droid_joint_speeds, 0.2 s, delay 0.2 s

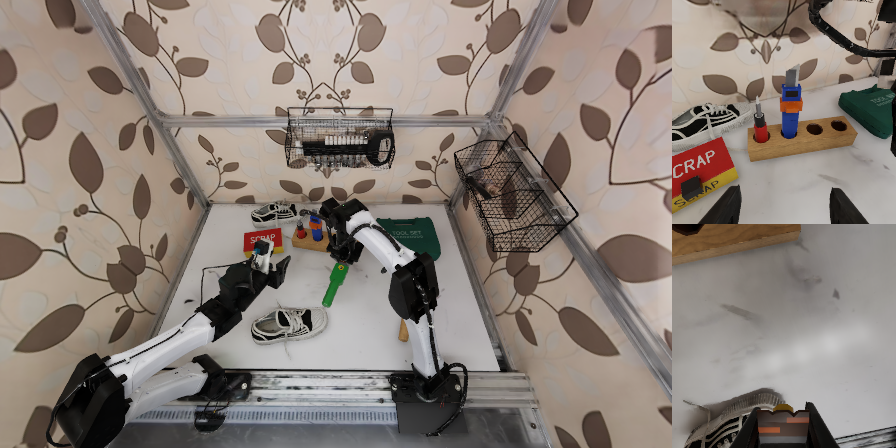R joints 34 121 116 -83 0 56, 339 -72 154, 2 2 -100, -37 -93 -3, 30. L joints -34 60 28 18 -10 -2, 315 128 223, 89 -39 -24, -41 -91 0, 56. Camera -123 -57 912, 63 1 -77, 1 -100 -1

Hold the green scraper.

[-0.03, 0.09, -0.05, 0.13, 0.02, 0.31, 1.00, -0.18, -0.43, 0.08, -0.67, 0.00, -0.02, 0.39]
